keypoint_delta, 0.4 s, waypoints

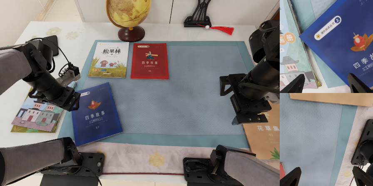R 254 404 191, -1 100 0, 6 0 -100, 92. L -277 484 250, 0 100 5, 94 2 -35, 77. Camera 545, -2 86 51, 100 2 0

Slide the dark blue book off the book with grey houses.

R500500500500501504499499495 L489507471448502427542497565
